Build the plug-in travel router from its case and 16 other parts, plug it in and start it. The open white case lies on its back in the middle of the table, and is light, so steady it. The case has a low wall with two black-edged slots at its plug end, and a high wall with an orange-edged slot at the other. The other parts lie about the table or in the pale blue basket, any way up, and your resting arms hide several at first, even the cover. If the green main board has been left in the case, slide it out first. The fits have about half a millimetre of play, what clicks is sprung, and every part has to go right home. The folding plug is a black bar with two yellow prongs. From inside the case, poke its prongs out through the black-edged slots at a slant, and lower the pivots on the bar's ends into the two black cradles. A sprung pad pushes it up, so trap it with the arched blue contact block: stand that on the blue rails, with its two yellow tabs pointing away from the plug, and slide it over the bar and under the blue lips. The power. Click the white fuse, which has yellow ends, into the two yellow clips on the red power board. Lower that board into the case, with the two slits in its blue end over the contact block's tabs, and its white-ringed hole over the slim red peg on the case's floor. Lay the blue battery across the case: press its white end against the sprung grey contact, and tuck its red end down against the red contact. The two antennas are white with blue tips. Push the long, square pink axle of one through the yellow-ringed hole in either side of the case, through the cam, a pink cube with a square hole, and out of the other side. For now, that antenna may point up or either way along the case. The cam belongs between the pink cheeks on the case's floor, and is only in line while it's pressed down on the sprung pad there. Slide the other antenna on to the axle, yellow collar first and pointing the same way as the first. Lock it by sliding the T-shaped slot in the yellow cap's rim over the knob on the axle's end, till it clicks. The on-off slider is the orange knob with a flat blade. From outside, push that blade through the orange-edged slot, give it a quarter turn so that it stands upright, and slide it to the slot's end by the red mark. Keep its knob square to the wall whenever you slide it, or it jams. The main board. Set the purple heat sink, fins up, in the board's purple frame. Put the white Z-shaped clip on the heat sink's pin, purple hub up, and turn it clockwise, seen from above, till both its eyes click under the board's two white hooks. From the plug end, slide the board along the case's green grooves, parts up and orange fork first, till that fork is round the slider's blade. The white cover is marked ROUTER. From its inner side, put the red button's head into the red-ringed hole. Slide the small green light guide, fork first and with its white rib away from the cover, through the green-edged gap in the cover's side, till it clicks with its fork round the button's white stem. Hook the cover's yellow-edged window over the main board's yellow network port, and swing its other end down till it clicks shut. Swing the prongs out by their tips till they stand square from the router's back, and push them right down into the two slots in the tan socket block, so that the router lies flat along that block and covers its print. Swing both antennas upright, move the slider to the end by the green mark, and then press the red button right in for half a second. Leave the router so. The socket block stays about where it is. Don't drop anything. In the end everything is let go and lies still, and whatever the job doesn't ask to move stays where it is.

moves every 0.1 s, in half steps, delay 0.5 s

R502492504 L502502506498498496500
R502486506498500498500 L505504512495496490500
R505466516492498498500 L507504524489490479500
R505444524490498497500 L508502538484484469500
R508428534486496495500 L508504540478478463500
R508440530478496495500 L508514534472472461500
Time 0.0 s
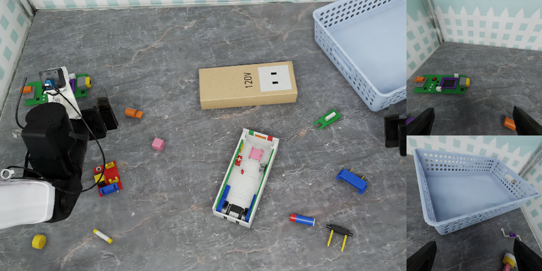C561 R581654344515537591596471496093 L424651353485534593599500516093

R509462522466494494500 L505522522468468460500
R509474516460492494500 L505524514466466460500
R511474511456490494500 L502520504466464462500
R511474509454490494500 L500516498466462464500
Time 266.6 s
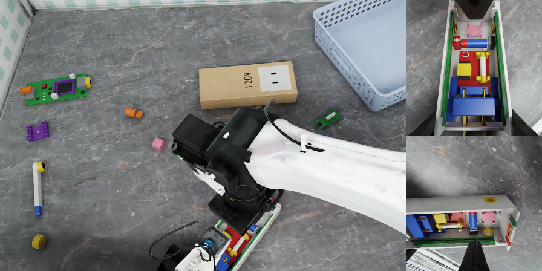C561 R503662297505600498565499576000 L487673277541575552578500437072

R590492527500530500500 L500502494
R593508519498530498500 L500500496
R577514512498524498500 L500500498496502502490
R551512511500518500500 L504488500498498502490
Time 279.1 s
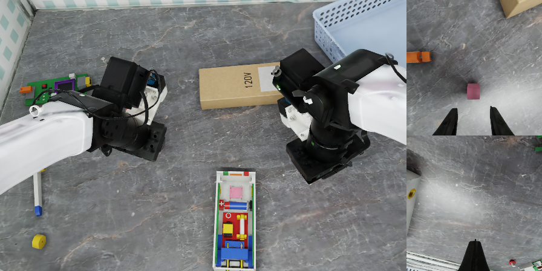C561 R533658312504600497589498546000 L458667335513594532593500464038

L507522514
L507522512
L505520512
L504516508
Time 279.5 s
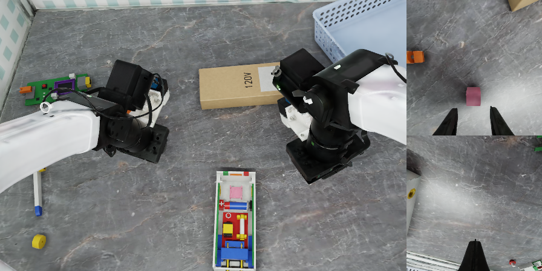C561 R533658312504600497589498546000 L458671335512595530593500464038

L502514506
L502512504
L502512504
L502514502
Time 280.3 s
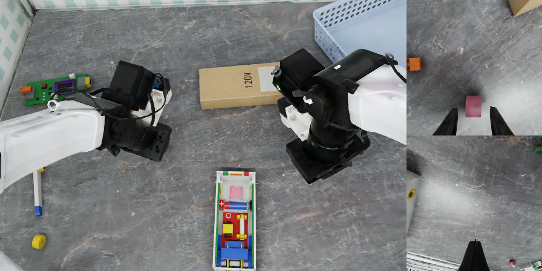C561 R533658312504600497589498546000 L459673337512594531593500464038

hold
hold
hold
R516494501500506500500 L500500502498500502494
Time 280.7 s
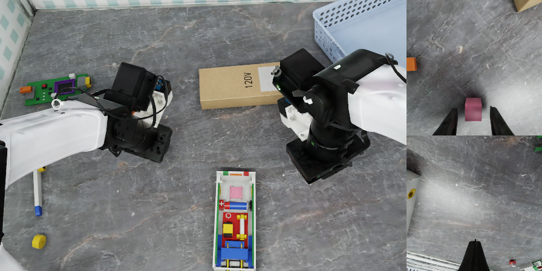C561 R533658312504600497589498546000 L458675337512595530593500464038

R532490500500510500500 L500500502500500502494
R560482497500518500500 L500498502500500500488
R576472490502524500500 L502494504500500500488
R573470488502524502500 L502494504500500500488
R561474487502520502500 L502494502500500500488
R551482487500516500500 L500498498500500500489
R529490488500510500500 L500490494498500500490
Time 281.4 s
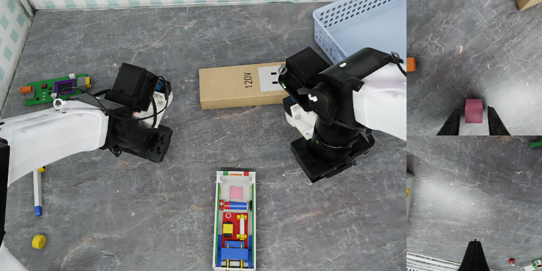C561 R536658313504600496590498543000 L458676337511595530593500464031

R514494493 L500480496498500500494
R502494496 L514452491500498498494
R500496498 L528426491502494496494
R500496498 L526430491504494494504
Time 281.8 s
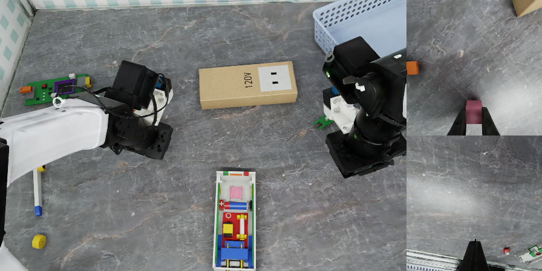C561 R548654311503600496595498531000 L459675338512594531593500464018

R500496498 L533430486504490492500
R500496500 L539438474500486492500
L548434467498482492500
L539444474500486492500
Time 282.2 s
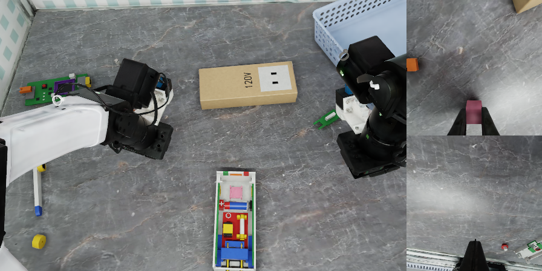C561 R551654311503600496596498528000 L459673337511595529593500464018

L539446472501482490500
L540452466499478488500
L552446459501476486500
L544452470503482488500
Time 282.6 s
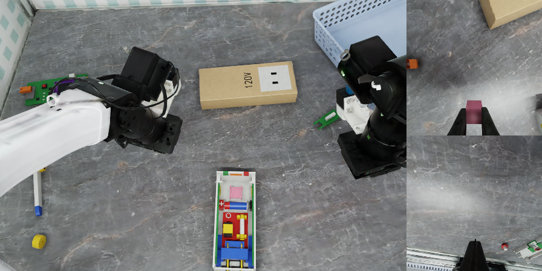C561 R551653310503600496596498528000 L466664335513595530594498466018

L542464468503478486500
L546476463501476486500
L556482453499474484500
L542484464501480486500
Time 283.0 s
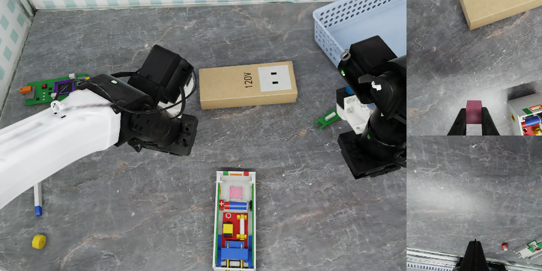C561 R551653310503600496596498528000 L475657330515594530596494471018

L536496466501478484500
L532506468501476484500
L536514462501476484500
L536514464501480484500
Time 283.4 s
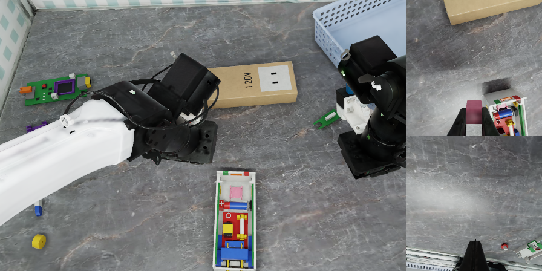C561 R551653310503600496596498528000 L484654324518593531597488478018

L525516479503482486500
L515518489503484488500
L510520493503486490500
L508518496504490492500
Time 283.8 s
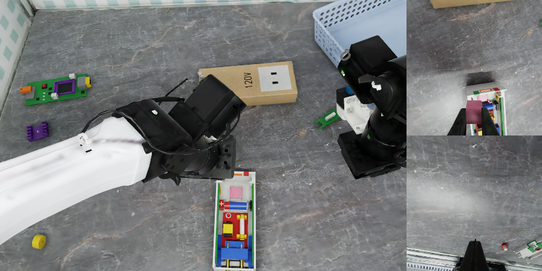C561 R551653310503600496596498528000 L491655317521593530597483485018

L508516496504492494500
L506516496504494496500
L502518500504494498500
L498524500
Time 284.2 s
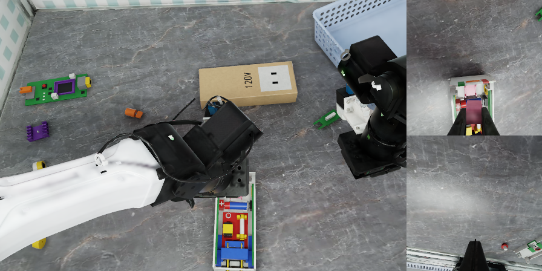C561 R551653310503600496596498528000 L496658311524592530597478491018

L496526502
L494524502
L494516502
L494512500
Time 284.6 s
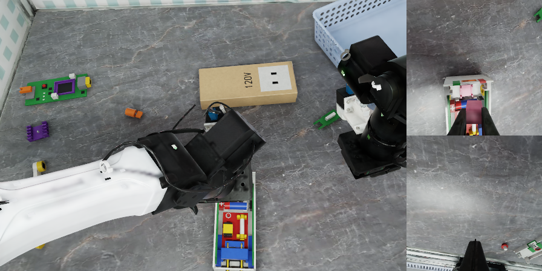C561 R551653310503600496596498528000 L498660310526591532597475494018

L494512500
L492512500
L492512500
L494510500
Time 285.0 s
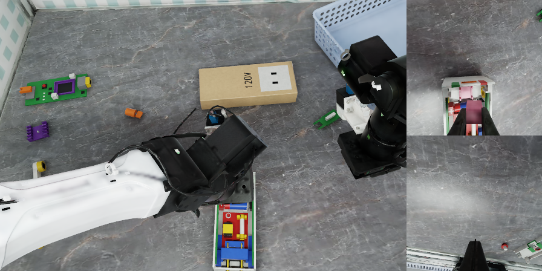C561 R551653310503600496596498528000 L498662310526591532597474494018

L498504500
hold
hold
hold
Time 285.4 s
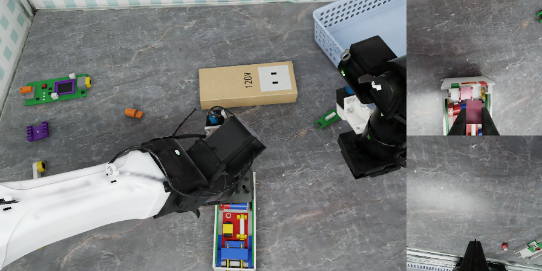C561 R551653310503600496596498528000 L498662311526591533597474495018

hold
hold
hold
hold
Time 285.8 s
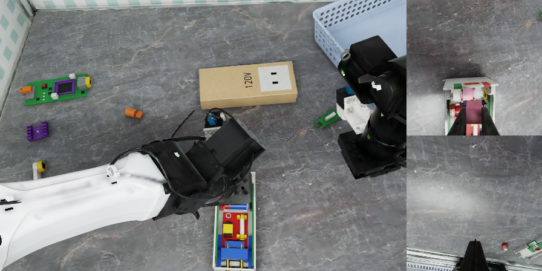C561 R551653310503600496596498528000 L497663311525591534597475495018

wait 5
L500502502502500500500
L500502502506498500500
L502502504510496499500
L504500508512496499500
L505504510512496497500
L505506512508496498500
L503510510506498498500
L504510508
L504512508
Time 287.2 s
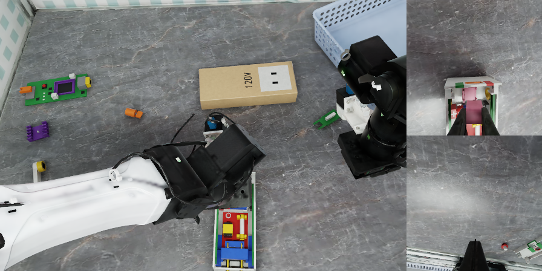C561 R551653310503600496596498528000 L497664310524590535597476495018

L504510506
L506506508
L506500506
L504496506
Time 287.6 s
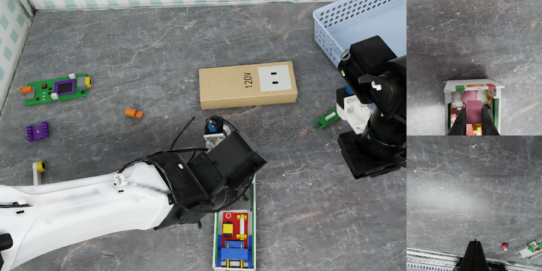C561 R551653310503600496596498528000 L497666310524589538597476495018

L504496506
L502496504
L502496504
L502496504
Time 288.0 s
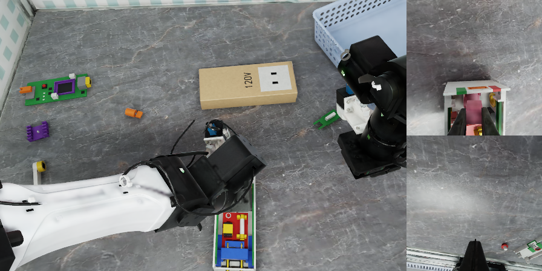C561 R551653310503600496596498528000 L497669311524589538597476495018

hold
hold
hold
hold
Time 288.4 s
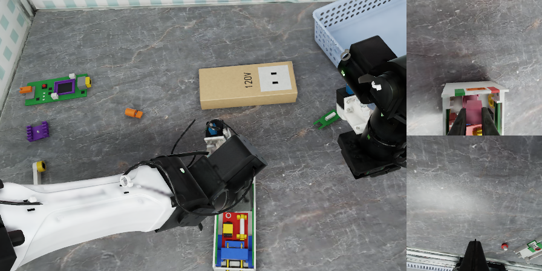C561 R551653310503600496596498528000 L497668311524589539597476495018

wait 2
L500500500
L500502502
L500506500
L500512500
L500516498
L500518498
L500516500
L500514500
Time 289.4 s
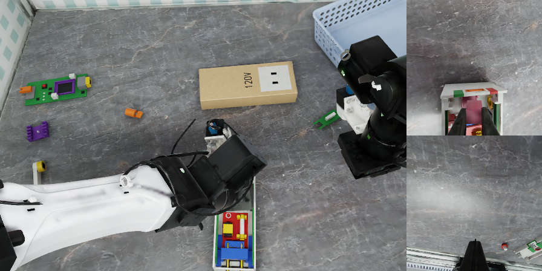C561 R551653310503600496596498528000 L498668311525588540597475495018

L496510500
L492510502498498502500
L488508503
L488506501
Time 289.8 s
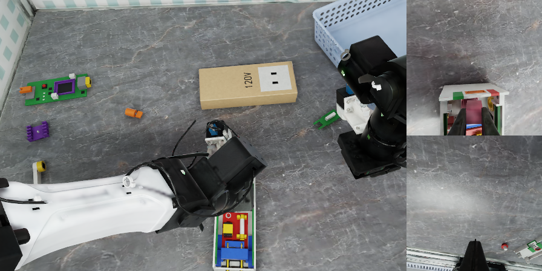C561 R551653310503600496596498528000 L498670311525588540597475495018

L484506501
L484506501498500504500
L490502499500500508500
L494502496501502514500
